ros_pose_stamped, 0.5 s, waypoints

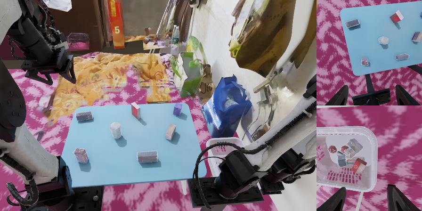R 75 -439 -33, 18 -3 -98, -98 2 -18, 69. L 267 240 330, 21 -18 -96, -13 -98 15, 70. Camera -219 15 670, 72 -10 -68, -10 -99 4
right_pose: {position: {x: 0.0745, y: -0.4388, z: -0.0335}, orientation: {x: -0.695, y: 0.714, z: -0.074, w: 0.052}}
right_gripper: {position: 0.0694}
left_pose: {position: {x: 0.2669, y: 0.2401, z: 0.3304}, orientation: {x: 0.989, y: -0.057, z: 0.110, w: 0.083}}
left_gripper: {position: 0.0695}

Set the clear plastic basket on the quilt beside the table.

right_pose: {position: {x: 0.0725, y: -0.4288, z: -0.0299}, orientation: {x: -0.700, y: 0.709, z: -0.060, w: 0.060}}
right_gripper: {position: 0.0702}
left_pose: {position: {x: 0.2669, y: 0.2401, z: 0.3304}, orientation: {x: 0.989, y: -0.057, z: 0.110, w: 0.084}}
left_gripper: {position: 0.0701}
